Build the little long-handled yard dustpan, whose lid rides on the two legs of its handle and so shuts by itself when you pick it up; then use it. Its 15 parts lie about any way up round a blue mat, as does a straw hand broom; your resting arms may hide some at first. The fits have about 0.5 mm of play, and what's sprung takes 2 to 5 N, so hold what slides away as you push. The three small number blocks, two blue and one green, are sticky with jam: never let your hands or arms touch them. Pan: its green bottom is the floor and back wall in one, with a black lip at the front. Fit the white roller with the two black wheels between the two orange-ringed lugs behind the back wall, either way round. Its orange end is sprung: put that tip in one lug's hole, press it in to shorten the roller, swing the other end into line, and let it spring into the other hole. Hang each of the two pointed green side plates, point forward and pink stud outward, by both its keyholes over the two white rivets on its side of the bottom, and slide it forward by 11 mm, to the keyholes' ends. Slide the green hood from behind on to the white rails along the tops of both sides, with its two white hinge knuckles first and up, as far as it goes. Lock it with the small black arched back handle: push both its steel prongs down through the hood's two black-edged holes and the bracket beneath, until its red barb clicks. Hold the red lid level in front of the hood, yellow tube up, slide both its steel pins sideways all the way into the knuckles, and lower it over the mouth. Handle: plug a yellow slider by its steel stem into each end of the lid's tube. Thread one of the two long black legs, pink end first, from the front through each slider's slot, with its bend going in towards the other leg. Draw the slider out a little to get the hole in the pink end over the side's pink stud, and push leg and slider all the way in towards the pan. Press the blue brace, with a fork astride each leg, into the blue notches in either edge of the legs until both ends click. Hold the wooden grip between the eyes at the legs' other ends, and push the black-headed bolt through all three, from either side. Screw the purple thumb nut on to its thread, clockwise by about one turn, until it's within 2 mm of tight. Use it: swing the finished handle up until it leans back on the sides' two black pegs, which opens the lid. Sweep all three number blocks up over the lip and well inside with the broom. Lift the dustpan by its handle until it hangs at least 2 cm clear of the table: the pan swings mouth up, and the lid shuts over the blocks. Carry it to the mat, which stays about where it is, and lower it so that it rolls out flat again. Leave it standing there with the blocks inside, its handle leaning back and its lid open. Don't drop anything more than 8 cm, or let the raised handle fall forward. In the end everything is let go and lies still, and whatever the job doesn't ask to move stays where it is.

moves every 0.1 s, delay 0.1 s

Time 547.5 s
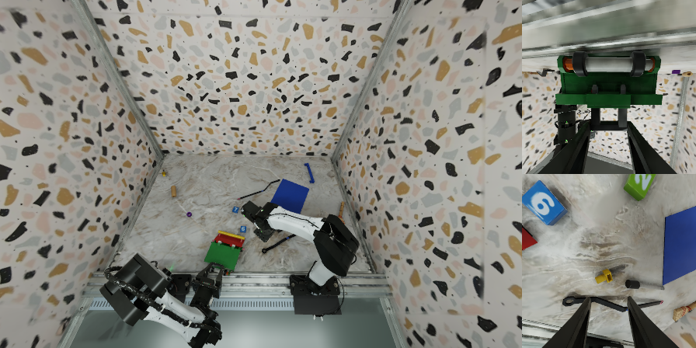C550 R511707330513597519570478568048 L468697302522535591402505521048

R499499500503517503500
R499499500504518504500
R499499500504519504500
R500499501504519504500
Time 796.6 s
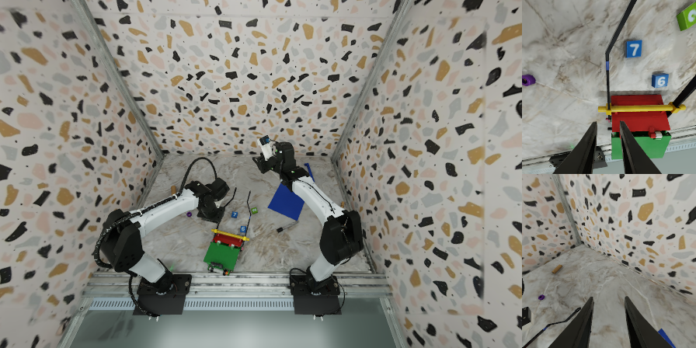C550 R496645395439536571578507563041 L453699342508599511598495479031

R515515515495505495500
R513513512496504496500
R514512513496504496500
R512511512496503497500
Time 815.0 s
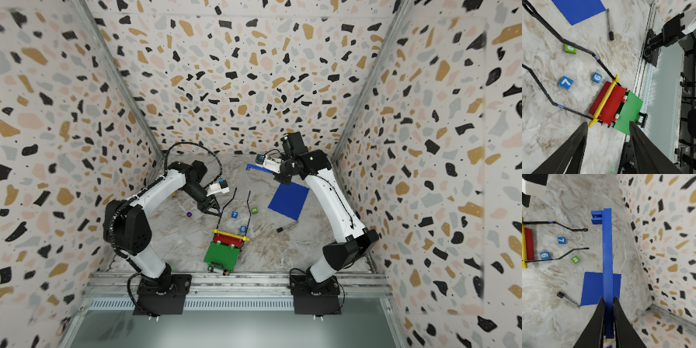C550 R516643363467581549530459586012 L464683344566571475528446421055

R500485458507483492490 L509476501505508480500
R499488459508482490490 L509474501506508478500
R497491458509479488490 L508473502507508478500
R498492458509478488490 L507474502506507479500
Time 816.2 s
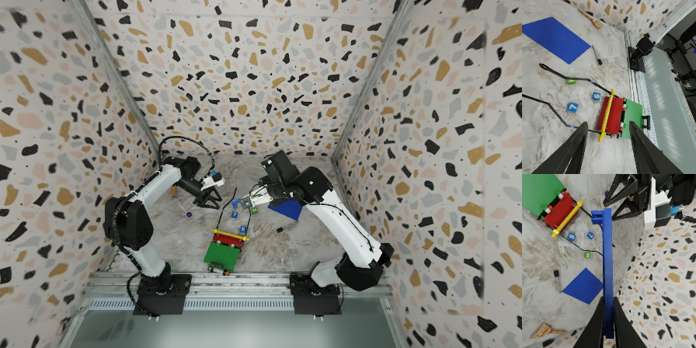C550 R508639339464581546463442573012 L467673349580555475503454411055

R478519512512485483490 L505489498498500493500
R480515513512487486490 L505489498498500493500
R485511512511490489490 L505490498498500493500
R490505511510492492490 L505490498498500493500
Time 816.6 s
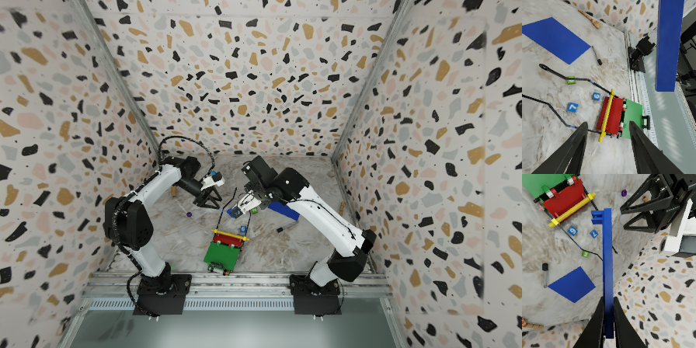C550 R500647342471584546439447559012 L467673349580554475503454411055

R493504508508494493490 L505490497498500493500
R495504506507495494490 L505490497498500493500
R496504505506496495490 L505490497498500493500
R498502504505497496490 L505490497498500493500
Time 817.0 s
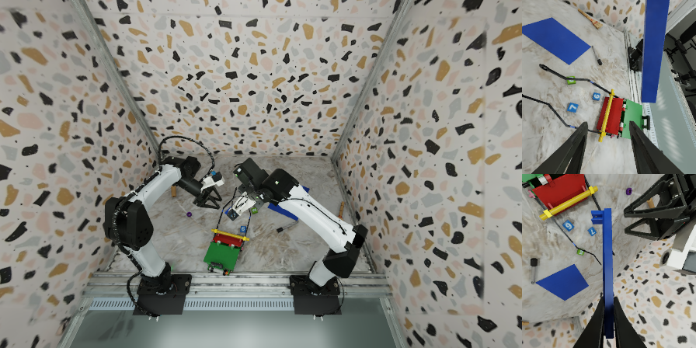C550 R496650345474583549432448551012 L467673349580554475503454411055

R499502504504497496490 L505490497498500493500
R499503504504497496490 L504492498498500494500
R499502503504497497490 L503494498499500496500
R499500503504497497490 L501496499
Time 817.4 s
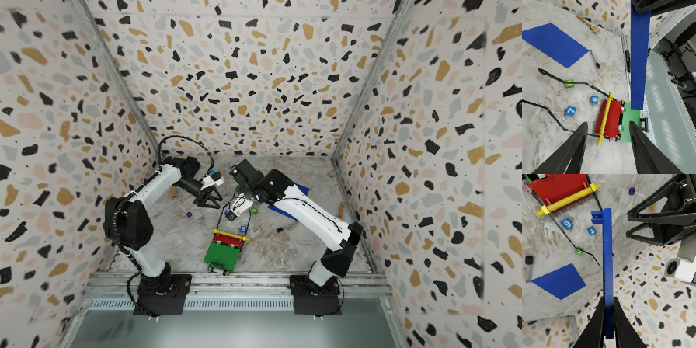C550 R494652346475583550428450548012 L468671348582551474501453412055

R500500502504498498490 L501498500
R502500502503499498490 L501498500
R503499502503499499490
R505498501503500499490
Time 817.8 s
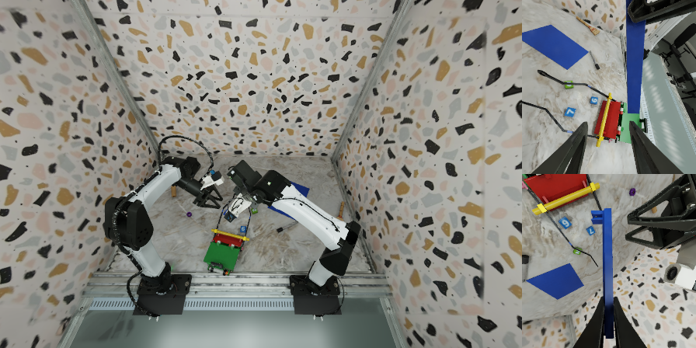C550 R493652346475583550427450546012 L468671348583550474500453412055

R505499501
R505498501
R505498500
R505498500
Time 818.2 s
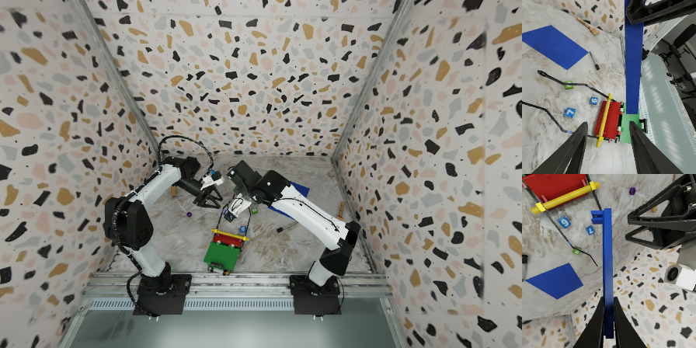C550 R493652346475582551427450546012 L469670348583550474500453412055

R505498500
R505498501
R506498501
R506498500
R506498501
R506498501
R498504502504497495490
R490511503506493492490
R483516504507491489490
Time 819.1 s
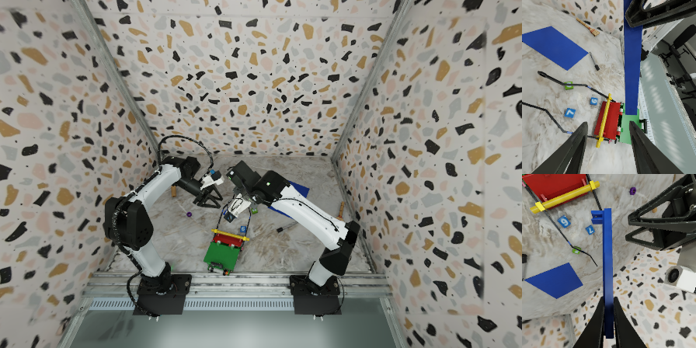C550 R492653347476582551425450544012 L469670348583549474500453412055

R481518505508490488490
R484516506509491489490
R487511506509492490490
R491507505508493492490
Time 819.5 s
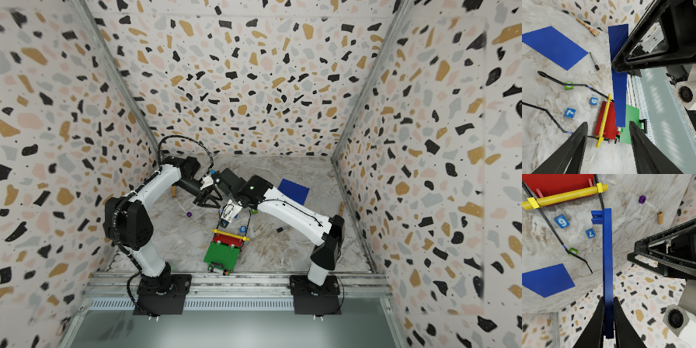C550 R485660347480583552416458534012 L469670348583549474500453412055

R494506504507494493490
R496504504507495494490
R498502503506496494490
R500504503505496494490
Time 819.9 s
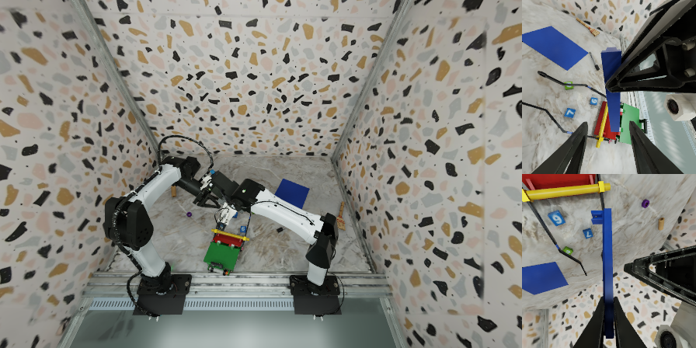C550 R481662348481582555412461527012 L469670348583549474500453412055

R502503503504498495490
R502501503504498496490
R502501502505498496490
R501502502505497495490
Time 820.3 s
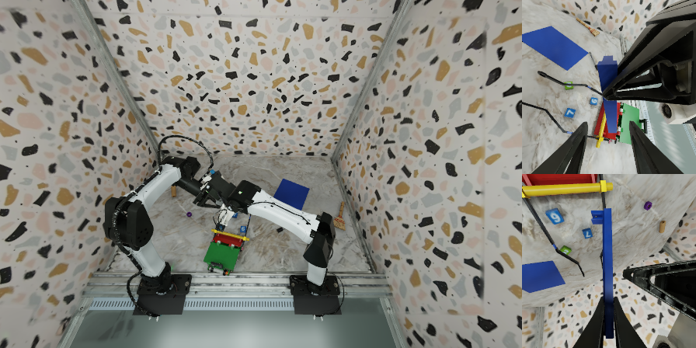C550 R480664349482581555410463524012 L469670348583549474500453412055

R502502502504498496490
R505501502503499496490
R507500503503500497490
R507499502503500497490
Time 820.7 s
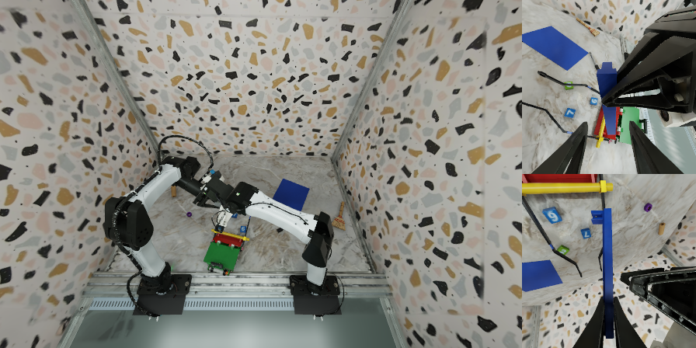C550 R478665349482581556409465521012 L469670348583549474500453412055

R507499502502500497490
R507499501502500497490
R507499502502500497490
R507498501502500497490
R507498501502500498490
R508498501502500498490
R508498501502500498490
R508497501502500498490
R508497501502500498490
R507497501502500498490
R507497501502500498490
R508497501502500498490
R508497501502500498490
R508497501502500498490
R508497501502500498490
R508497501502500498490
R507497501
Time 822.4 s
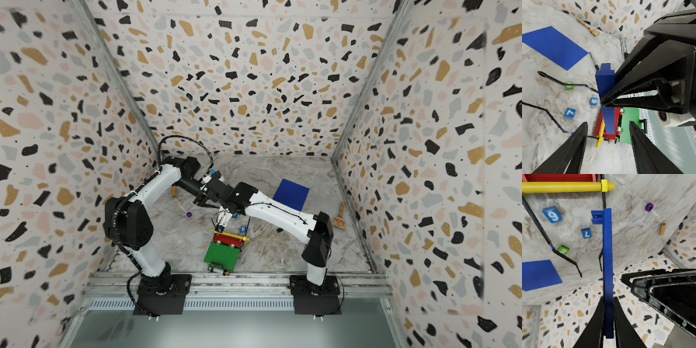C550 R478666349483581557408466521012 L469670348583549474500453412055

R506495501
R505494501
R504493501
R504493500
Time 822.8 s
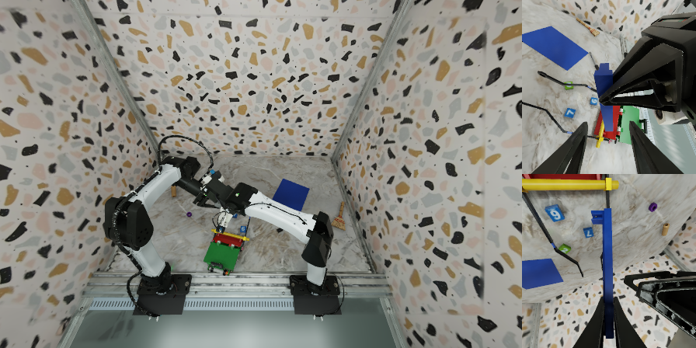C550 R479666349484581557408467521012 L469670348583549474500453412055

R504493500
R504493500
R504493500
R504494500
R504494500
R504493500
R504493500
R504493500
R503493501
R503493500
R503493500
R503493500
R503493500
R503493500
R503493500
R503493500
R503494500
R502497500
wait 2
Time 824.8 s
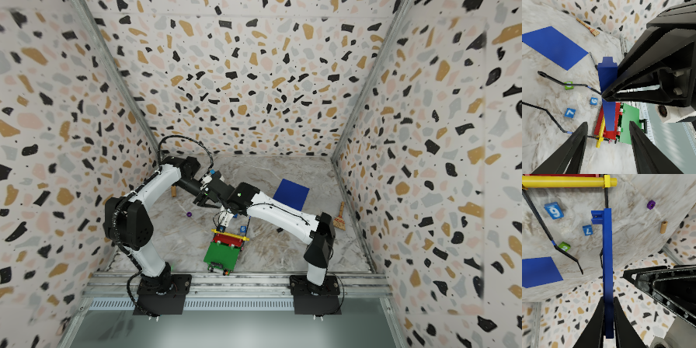C550 R479664349483580558408466520012 L469670348583549474500453412055

R501502501
R501502501
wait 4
R500502500
hold
L505504498499500500500
L509507497
L510509496498500501500
L511510494
L510508494
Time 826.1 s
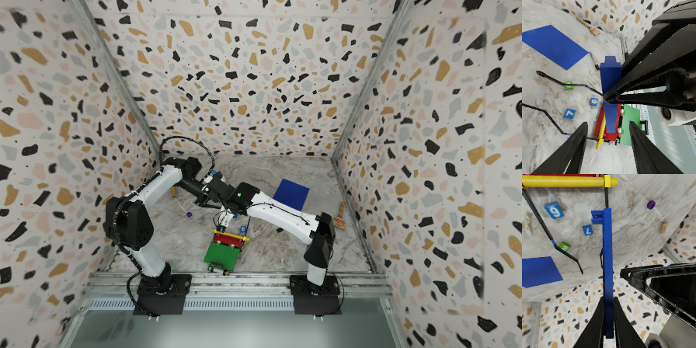C550 R479664349483580558408466520012 L470672348583549474500452412055

L509507495
L509506495
L509505495
L510504494501500499500
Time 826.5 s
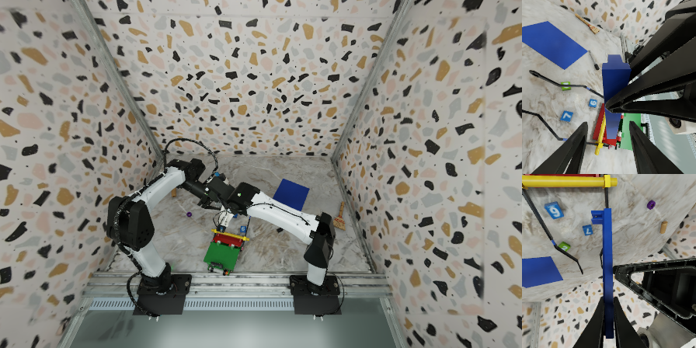C550 R479664349483580558408466520012 L472674347582550473501451413055

L507502495
L505499496
L503496496
L503496495
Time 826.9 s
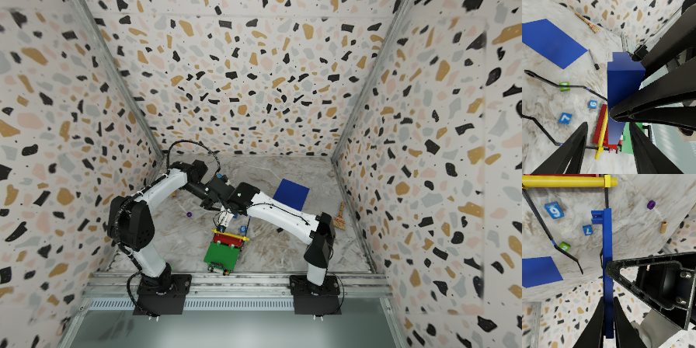C550 R479664349483580558408466520012 L474676347582550473501451413055

L502496494
L502496494
L502496494
L502496494
L502496494
L502496494
L502496494
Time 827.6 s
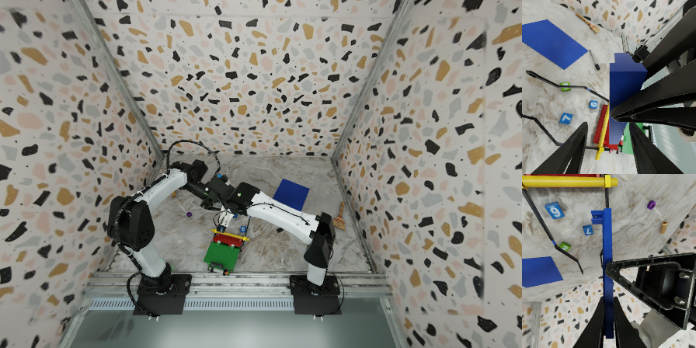C550 R480664349483580558408466520012 L474676348582550473501451413055

L502496494
L502497496
L501499499
hold
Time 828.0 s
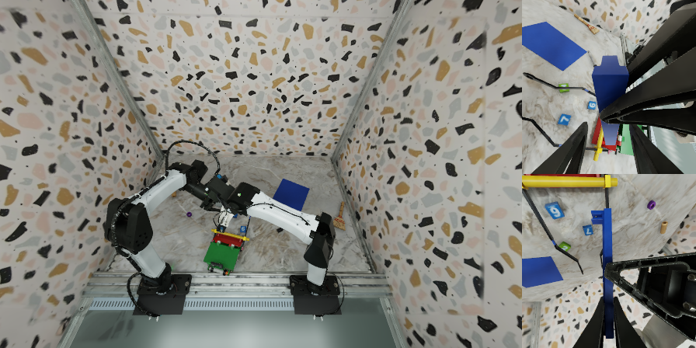C550 R480664349483580558408466520012 L474675346583550473500452412055

hold
hold
L501500500500500500460
L500500499500500500460
L500500499499500500464
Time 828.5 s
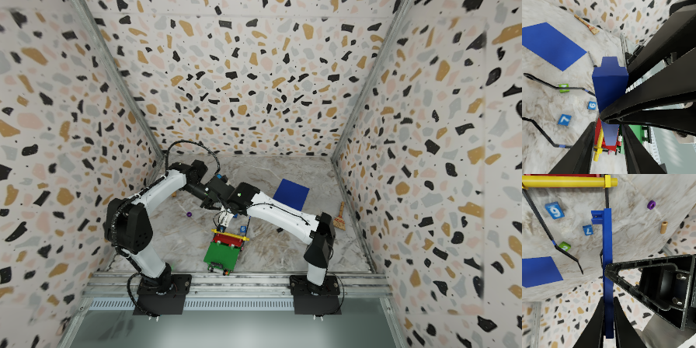C550 R480664349483580558408466520012 L475675346583549473500452412027

L500501500500500500483
L500501500500500500484
L500501500500500500484
R500500500500500500514 L500501500500500500484
R500500500500500500509
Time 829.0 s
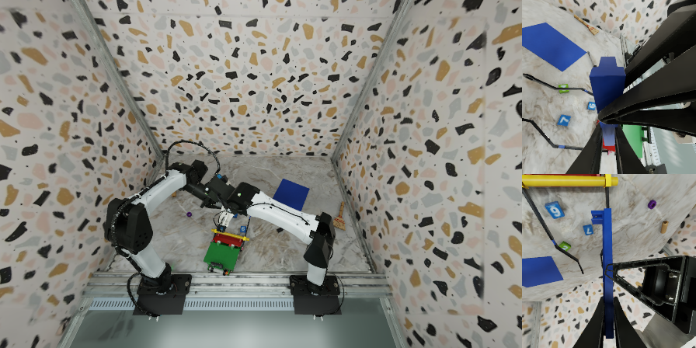C550 R480664349483580558408466520013 L475675346583549473500452412017

R500500500500500500507
hold
hold
hold
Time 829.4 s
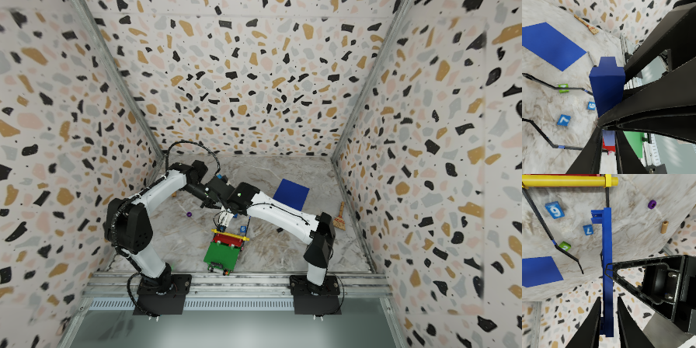C550 R480664349483580558408466520021 L475675346583549473500452412017

R501495496
R503490492
R504484490
R504478487
R504474486
R506474486
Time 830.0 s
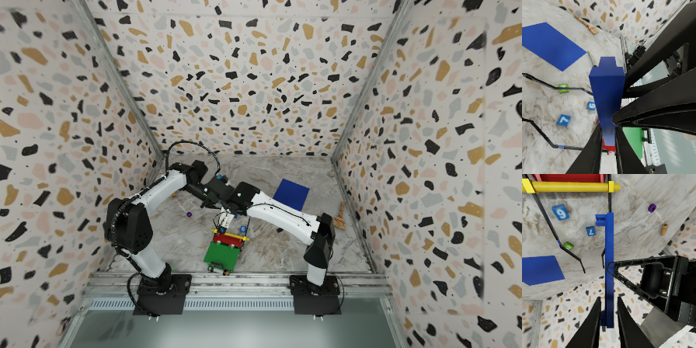C550 R480663347484581557407468520021 L475675346583549473500452412017

R507479491
R506483495502502502500
R506487498502502502500
R505486499502502502500
